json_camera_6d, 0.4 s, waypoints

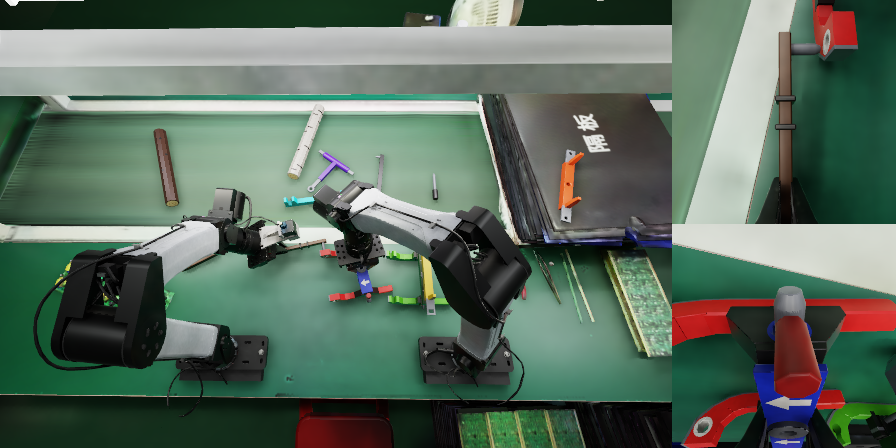R 60 103 740, 11 59 80, 97 -22 3, 26. L -136 65 785, 59 21 78, 20 90 -39, 8. Camera 773, -2 -38 -92
{"right": {"position": [0.060, 0.103, 0.740], "rotation": [-0.192, -0.774, 0.604, 0.975, -0.222, 0.025], "gripper": 0.026}, "left": {"position": [-0.136, 0.065, 0.785], "rotation": [0.787, -0.379, -0.487, 0.195, 0.901, -0.386], "gripper": 0.008}}

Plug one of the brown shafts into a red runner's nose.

{"right": {"position": [0.060, 0.103, 0.740], "rotation": [-0.193, -0.774, 0.604, 0.975, -0.223, 0.026], "gripper": 0.000}, "left": {"position": [-0.132, 0.070, 0.785], "rotation": [0.787, -0.378, -0.488, 0.195, 0.902, -0.385], "gripper": 0.000}}
